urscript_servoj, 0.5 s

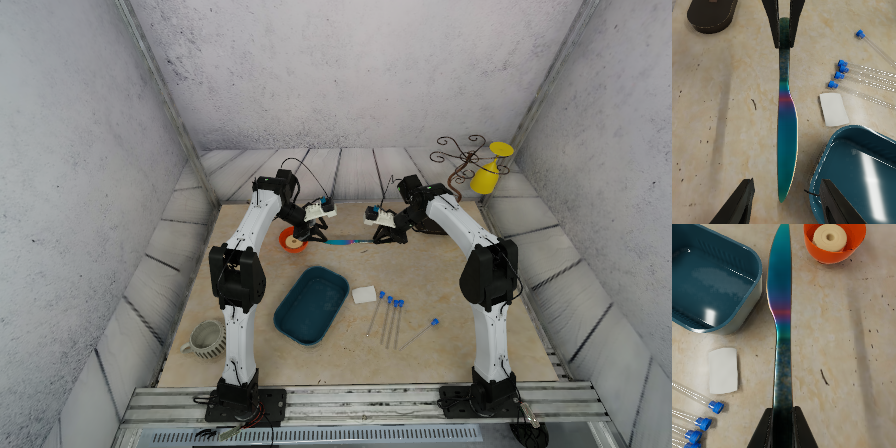R joints 18 126 119 -70 -37 -67, 422 -65 164, 0 64 -77, 100 -1 -2, 15. L joints -11 125 125 -80 44 75, 423 105 200, -1 -71 -71, -100 0 1, 45. Camera -123 70 871, 65 0 -76, -1 -100 -1
servoj([0.3128, 2.1972, 2.0784, -1.2214, -0.6455, -1.1676]) # right
rq_move(216) # right
servoj([-0.1920, 2.1870, 2.1845, -1.3894, 0.7761, 1.3029]) # left
rq_move(136) # left

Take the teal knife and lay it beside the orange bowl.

rq_move(227) # right
servoj([-0.2584, 2.1722, 2.0399, -1.2029, 0.7567, 1.2123]) # left
rq_move(137) # left
